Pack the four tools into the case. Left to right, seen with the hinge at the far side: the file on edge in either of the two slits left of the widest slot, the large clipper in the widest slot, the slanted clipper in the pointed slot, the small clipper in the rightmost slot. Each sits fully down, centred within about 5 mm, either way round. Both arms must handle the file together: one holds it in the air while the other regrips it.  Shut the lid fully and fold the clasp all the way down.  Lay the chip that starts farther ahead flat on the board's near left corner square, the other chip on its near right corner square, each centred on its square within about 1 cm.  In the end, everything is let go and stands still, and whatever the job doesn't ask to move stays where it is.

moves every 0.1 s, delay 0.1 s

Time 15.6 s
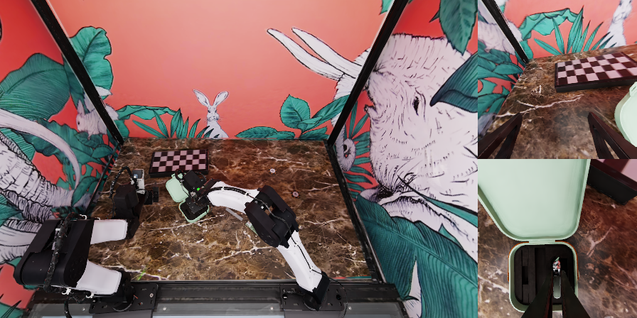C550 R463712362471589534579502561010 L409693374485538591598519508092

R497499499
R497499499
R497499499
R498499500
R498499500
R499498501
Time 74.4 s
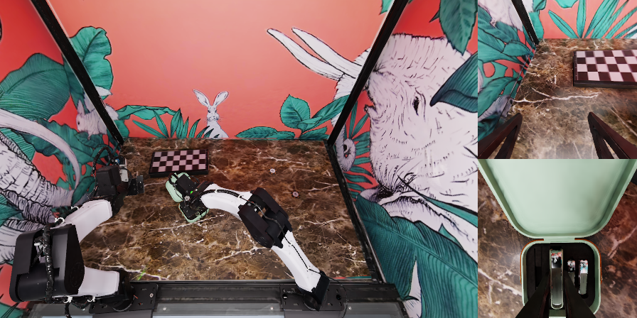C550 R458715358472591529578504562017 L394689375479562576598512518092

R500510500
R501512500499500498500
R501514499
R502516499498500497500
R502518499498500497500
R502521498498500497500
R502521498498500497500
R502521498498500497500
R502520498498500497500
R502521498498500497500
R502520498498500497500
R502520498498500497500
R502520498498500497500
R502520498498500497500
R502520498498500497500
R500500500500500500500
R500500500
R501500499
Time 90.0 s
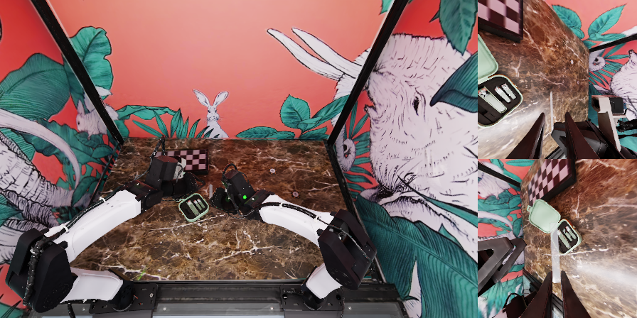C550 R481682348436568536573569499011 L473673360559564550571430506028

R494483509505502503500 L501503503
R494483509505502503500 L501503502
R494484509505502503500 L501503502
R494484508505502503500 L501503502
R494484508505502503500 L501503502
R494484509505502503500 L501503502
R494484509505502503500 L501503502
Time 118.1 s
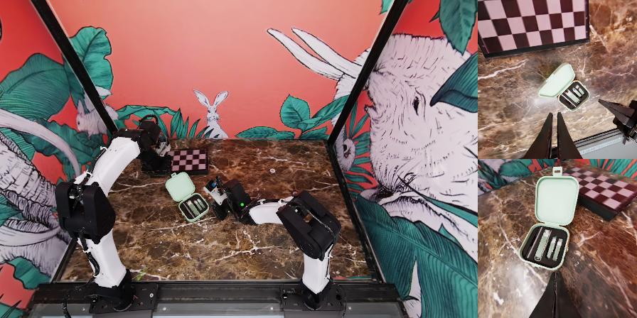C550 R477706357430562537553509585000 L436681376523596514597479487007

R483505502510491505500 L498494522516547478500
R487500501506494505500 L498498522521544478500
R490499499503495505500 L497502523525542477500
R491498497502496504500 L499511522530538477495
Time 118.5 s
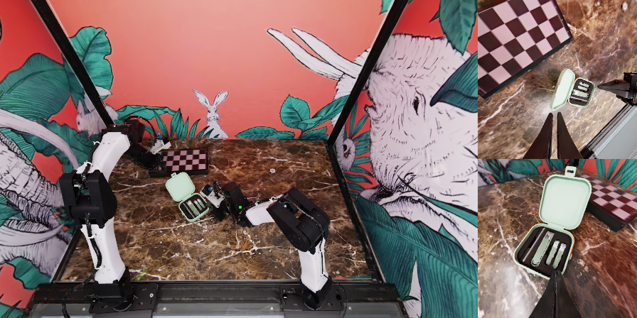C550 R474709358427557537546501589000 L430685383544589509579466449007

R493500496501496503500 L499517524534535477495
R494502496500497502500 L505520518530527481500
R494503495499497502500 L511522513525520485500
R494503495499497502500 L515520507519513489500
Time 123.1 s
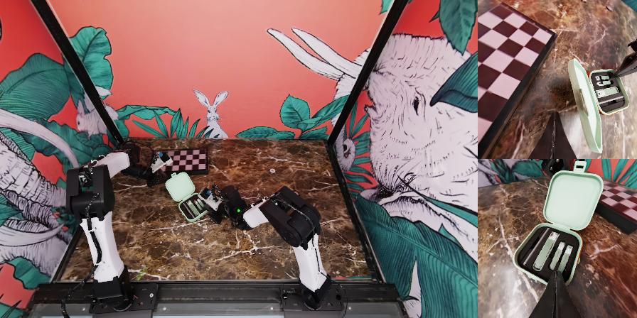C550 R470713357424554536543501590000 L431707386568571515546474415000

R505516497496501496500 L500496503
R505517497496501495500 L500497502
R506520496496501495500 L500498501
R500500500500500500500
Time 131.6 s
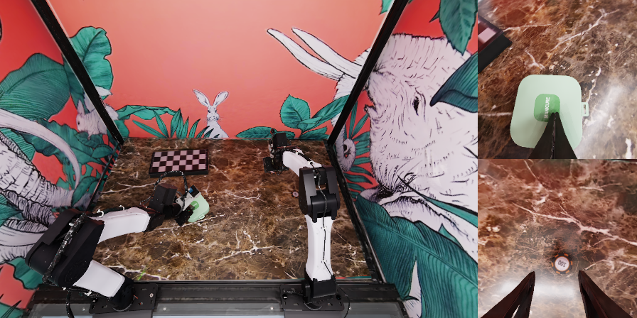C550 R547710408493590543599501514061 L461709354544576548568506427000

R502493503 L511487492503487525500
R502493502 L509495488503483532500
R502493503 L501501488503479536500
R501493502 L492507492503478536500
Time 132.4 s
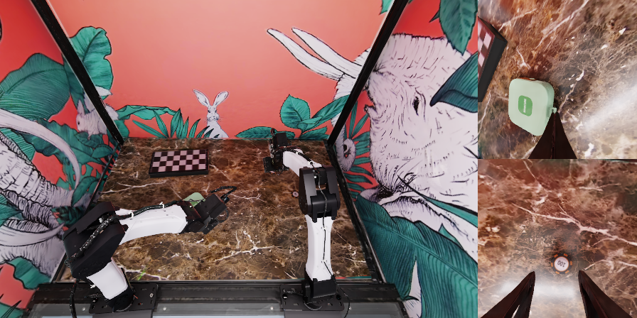C550 R547710408493590543599501514061 L474707346498585553566540437000

R501493502 L486505504504493506500
R500494502 L488504504503495505500
R500494501 L489504503502496504500
R500494501 L490502503502496504500
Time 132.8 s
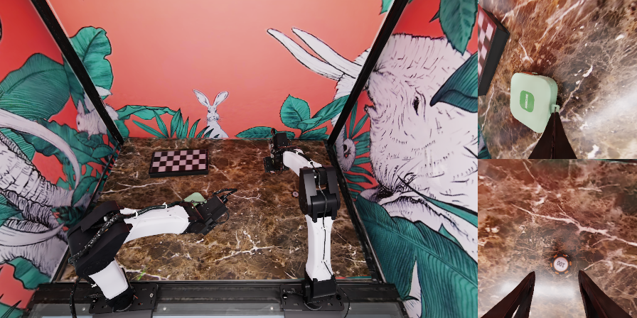C550 R547710409494590543599500514061 L472709346493584553567543440000

R500494501 L491501503502496503500
R500494501 L491501503502497503500
R500494501 L491501503502497504500
R499494501 L491501503502497504500
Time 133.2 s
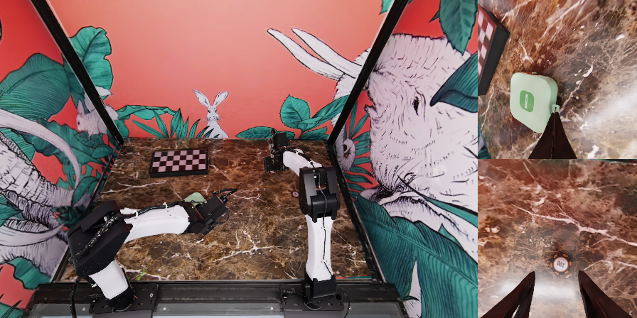C550 R547710409494590543599500514061 L472709346493584553568543440000

R499494501 L491501503502497504500
R500494501 L491501503502497504500
R499494501 L491501503502497504500
R500494501 L491501503502497504500
R499494501 L490501503502497504500
R499494501 L491501503502497504500
R499494501 L492501502502497503500
R499494501 L493502502502497503500
R499494501 L493502502502498503500
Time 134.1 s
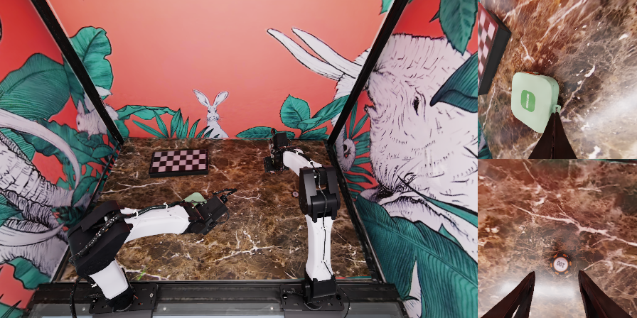C550 R547710409494590543599500514061 L471708346492584554568544441000

R500495501 L493502502501498503500
R500497501 L493501501501498502500
R500499500 L493501501501498502500
L494501501501498502500
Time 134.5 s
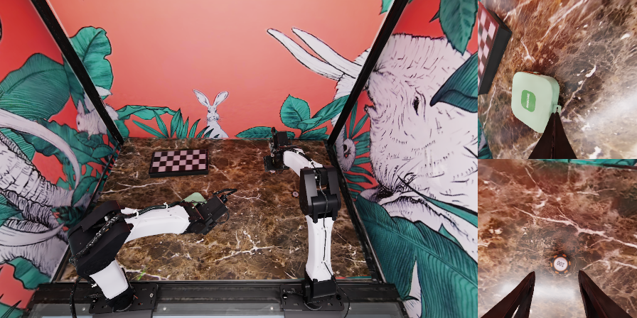C550 R547709409494589544599500514061 L471709346492584554568545442000

L494501501501498502500
L494501501501498502500
L494501501501498502500
L494501501501498502500
L494502500
L495502500
L496502499
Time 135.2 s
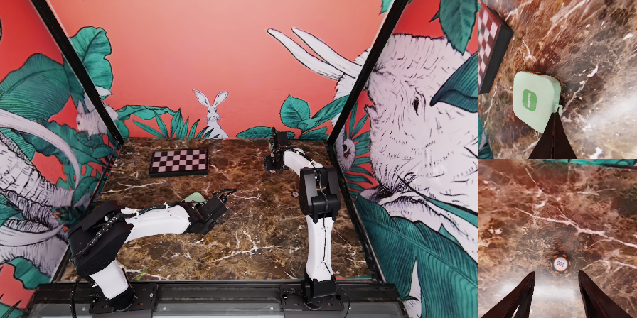C550 R547709409494589544599500514061 L471708347491583555568546443000

L497501500
L498501500
L496504502501499504500
L494506504502499506500
L495509504502499505500
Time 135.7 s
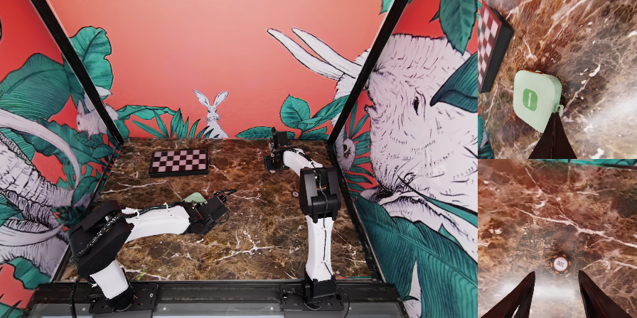C550 R547709409494589544599500514061 L470709347489583555568547443000

L498509504501499503500
L500509503501499502500
L500511502
L500510502500499501500
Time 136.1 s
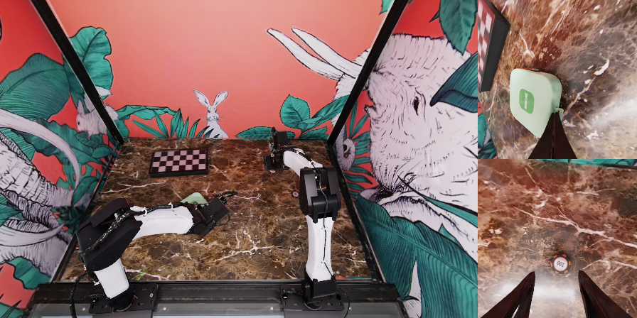C550 R547709409494589544599500514061 L469712347485582555566550444000

L500511502
L498510501500499502500
L498507502501499503500
L498503503
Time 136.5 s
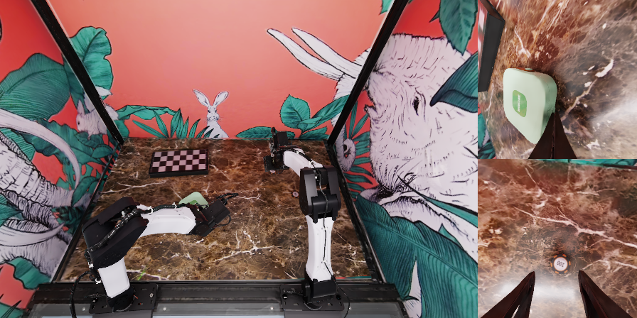C550 R547709409494589544599500514061 L469715348483582555566551444000

L499501503
L500499503
L501499502
L501499502
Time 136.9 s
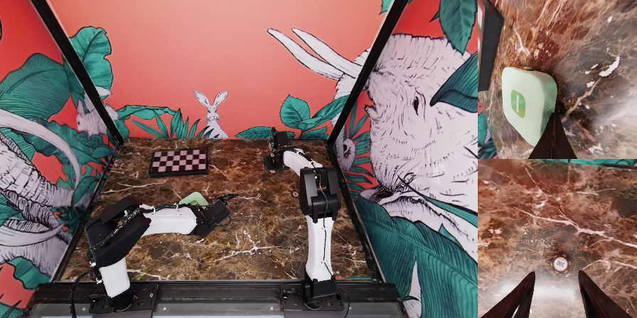C550 R547709409494589544599500514061 L468716348482581555565552445000

L501499502
L500499502
L500499503
L500499502
L501499502
L501499502
L500499502
L500499502
L501499502
L501499502
L500499502
L500499502
L500499502
L500499502
L500499502
L501499502
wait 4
L500499501
L499500502501500501500
L499500502
L498500502501500502500
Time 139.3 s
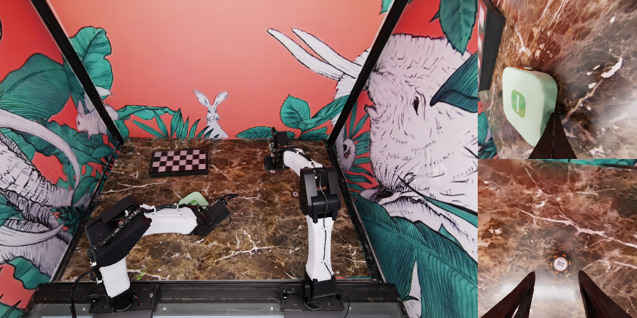C550 R547709409494589544599500514061 L468716348481581556565553445000

hold
hold
hold
hold
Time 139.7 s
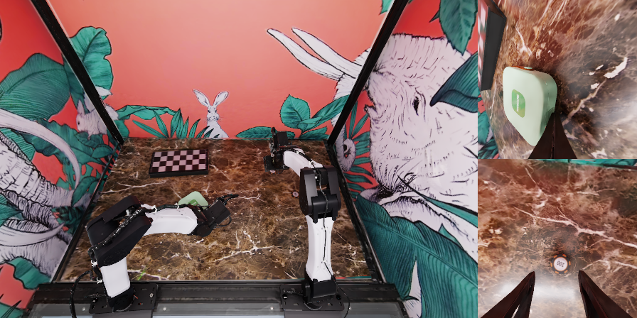C550 R547709409494589544599500513061 L468716349480580556565554446000

R501503501499501500500
R502506501499503500500
R502507501499503500500
R503509502499504500500
R504512502499505500500
R504513503499505499500
R504516503499506499500
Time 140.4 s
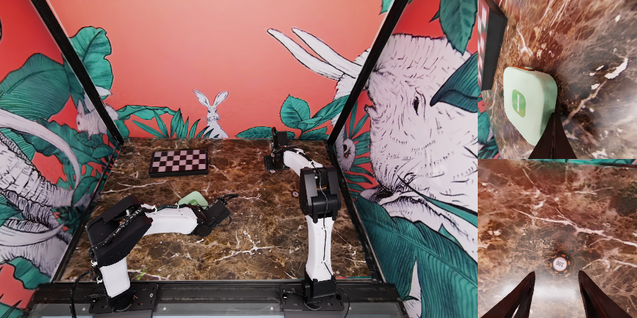C550 R548709409494589545599501511061 L468716349480580557565554446000

R504519503499506499500
R503520502498505500500
R503523501497505500500
R503527500496504499500
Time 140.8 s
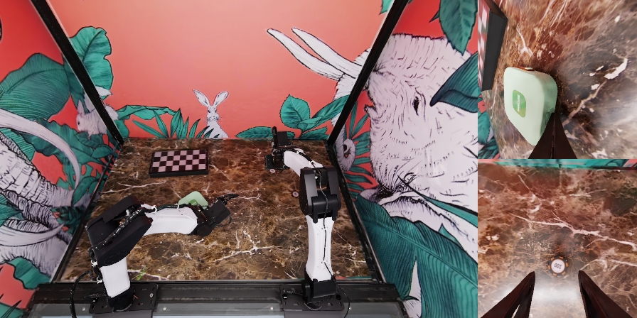C550 R548708410496589546600501507061 L468716349480580557564554446000

R503527500496504499500
R502527500496503499500
R502526500497502499500
R501523500497502499500
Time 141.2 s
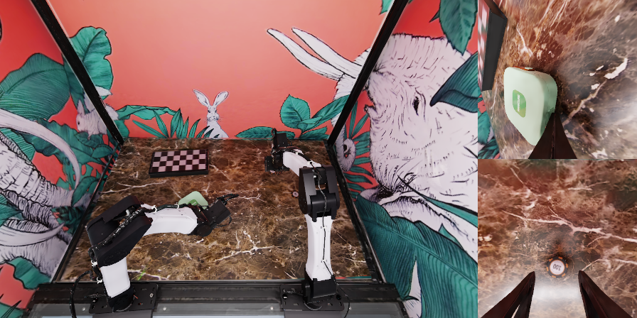C550 R549711410497589545600501505061 L468716349480580557564554446000

R501524499497502499500
R501526498496501499500
R501526497496501499500
R501528496495501499500
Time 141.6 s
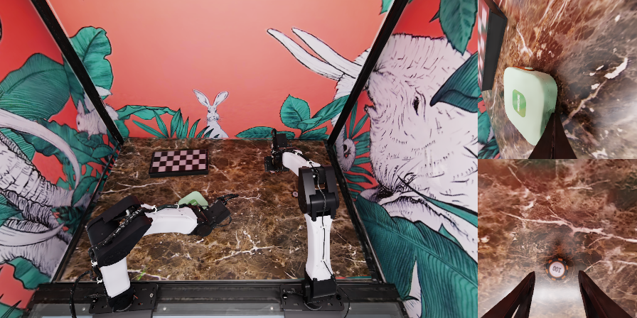C550 R549713410497589545600501504061 L468716349480580557564554446000

R501528496495501499500
R501526496495501499500
R501526496495501499500
R501526496495501499500
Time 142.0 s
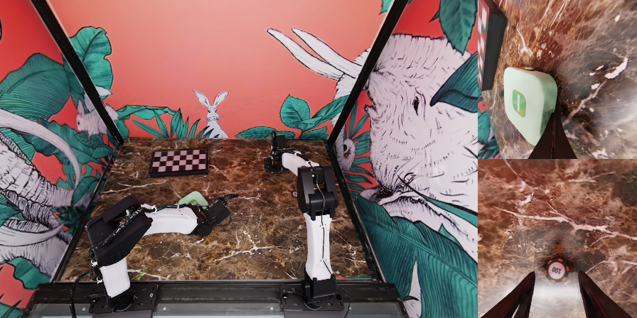C550 R549715410498590543600501504061 L468716349480580557564554446000

R501525496496501499500
R502526496495501499500
R501527496495501499500
R501526496495501499500
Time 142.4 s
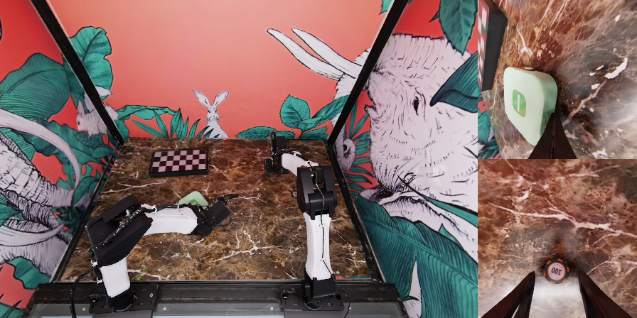C550 R549717409498591542600501504061 L468716349480580557564554446000

R501523497496501499500
R501519498497501499500
R501518498497501499500
R501518498497501499500
R501518498497501499500
R501518498497501499500
R501518498497501499500
R501518497497501499500
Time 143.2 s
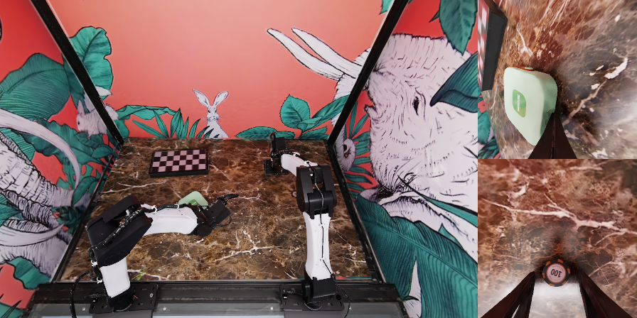C550 R549718409498591542600500504061 L468716349480580557564554446000

R500500500500500500500
R500500500
hold
hold
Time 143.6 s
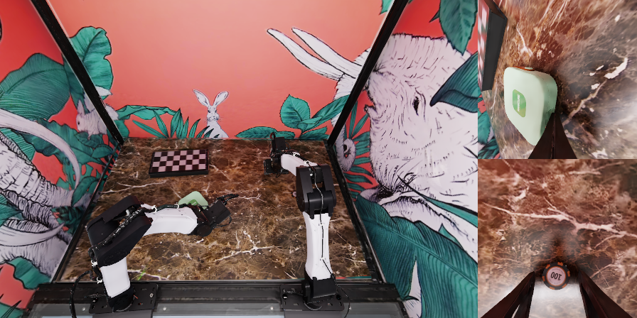C550 R549718410498590543600501503061 L468716349480580557564554446000

R500501499499500500495
R500501499499500500495
R500501499499500500492
R500501499499500500492
R500501498499500500492
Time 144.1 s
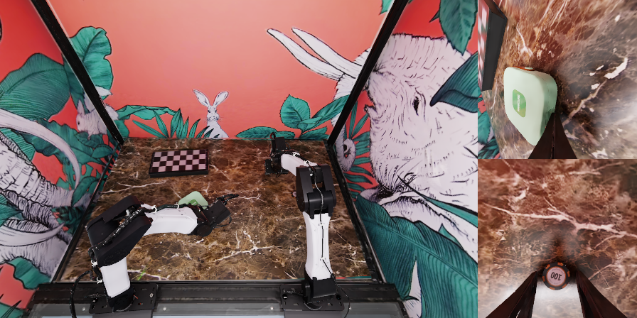C550 R549718410498590543600501503053 L468716349480580557564554446000

R500501498499500500492
R500501498499500500492
R500501498499500500492
R500501498499500500492
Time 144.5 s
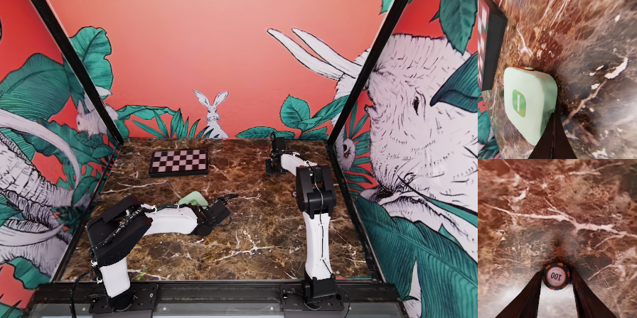C550 R549718410498590543600501503041 L468716349480580557564554446000

R500501498499500500492
R500501498499500500492
R500501498499500500495
R500501498499500500495
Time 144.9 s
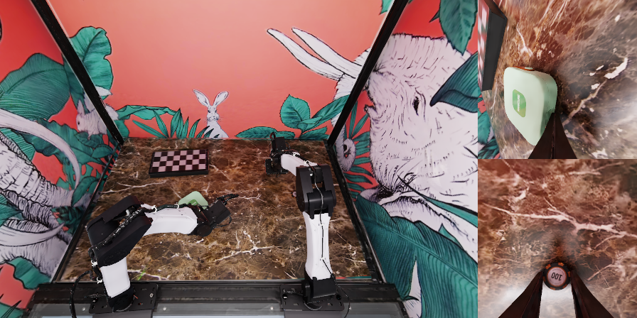C550 R549718410498590543600501503039 L468716349480580557564554446000

R500501498499500500506
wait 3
R500492499 L503499496
R500484499 L506497493
R491475498500498500500 L508488490
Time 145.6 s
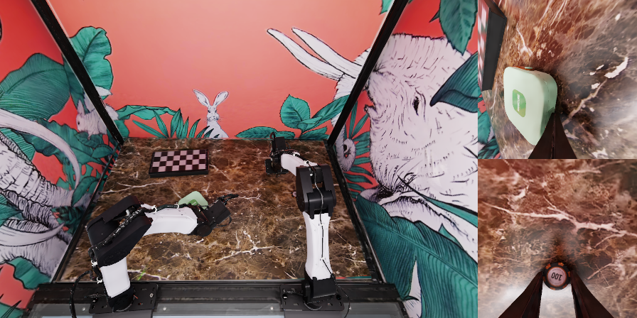C550 R549718409498591541600500503039 L467716348479580556564555446000

R483467499502495500500 L511480489
R463463497504490501500 L509473492
R444460496507486501500 L505467496502499498500
R427460494508481502500 L497459501502496497507
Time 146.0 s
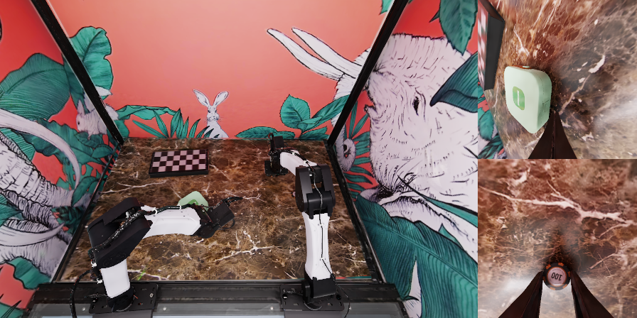C550 R546718405498594534600500506039 L470713346479581555562554444000

R419460493510479503500 L492452504502495496507
R421463494510479503500 L479446511501490493514
R423464495510480504500 L467443515499486491511
R423466496510480504500 L450456522498481488523
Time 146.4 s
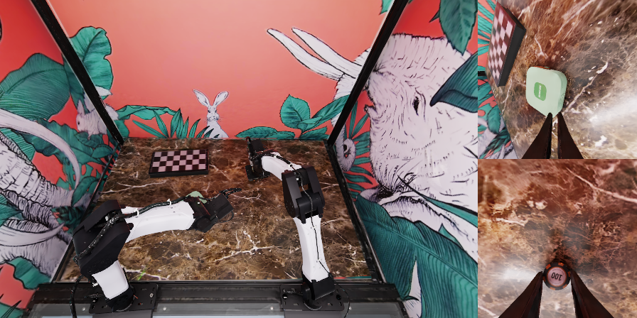C550 R523716398492594532597499526039 L467700348479581555567553447011

R422470496509479505500 L442471525497478486518
R425480494508480505500 L438488525496477484527
R430492492505481504500 L440497525496478483518
R446504492503485503500 L449499522498482483522
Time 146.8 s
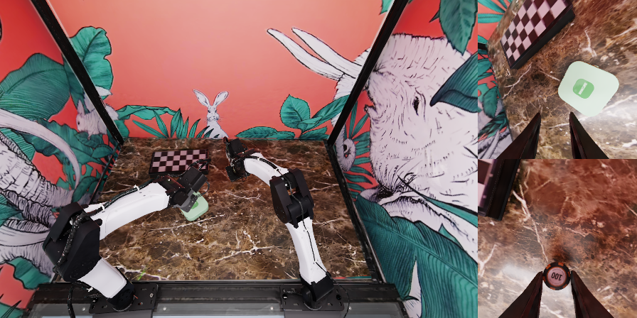C550 R501710395484592535590499544039 L447691358475585547585543468044

R458509495503488503500 L458498521501486484514
R473506500504492504500 L480497513503493488507
R481501506505494505500 L497496507503499492500
R484498509506496505500 L507495502503502494500
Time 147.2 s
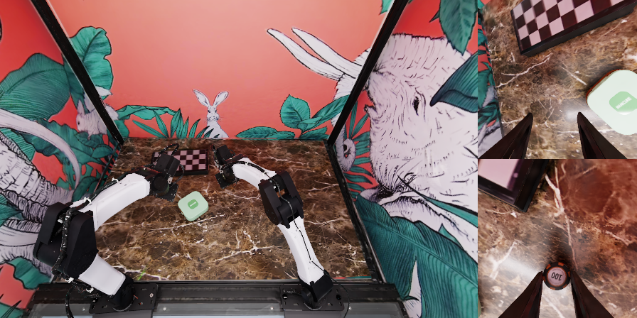C550 R491717391482594530585499552039 L431692364476588540594532485061

R485500509506496505500 L509495501503503496500
R486499508506496505500 L507494501503502497500
R487497506505496505500 L506494501504502497500
R488496505505496504500 L506494501503502497500
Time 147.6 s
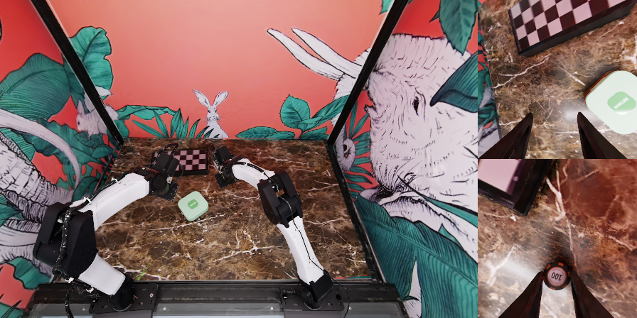C550 R490718392481593532585499553039 L431692364478589540594530484061

R489496504504497504500 L506494501503502497500
R489496503504497504500 L506494500503502497500
R489496503504497504500 L505494501503502497500
R489496503504497504500 L505494501503501498500
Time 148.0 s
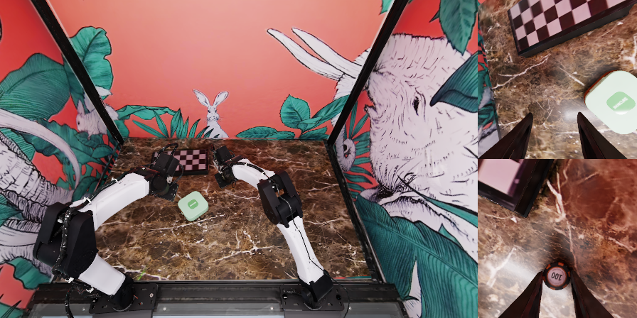C550 R490718392480592533585499553039 L431693364479589540594530484061

R490496502503497503500 L505494501503501498500
R490496502503497503500 L505494501504501498500
R490496502503497503500 L505494501504501498500
R490496502503497503500 L505494501504501498500
R490496502503497503500 L504494500503501498500
R490496502503497503500 L504494500503501498500
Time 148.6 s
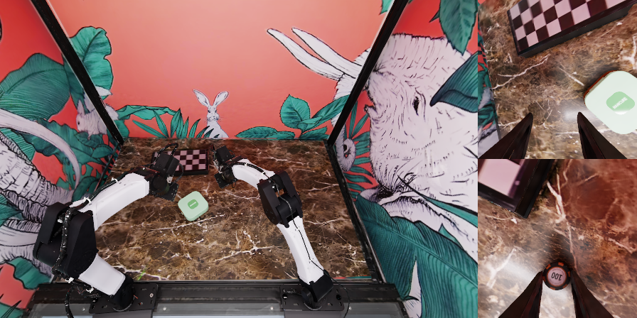C550 R490718393480592533585499553039 L432692365479589540594530484061

R490496502503497503500 L504494500503501498500
R491496502503497503500 L503496500503501498500
R494497501502498502500 L504496500503501498500
R497497501 L503496500502501498500
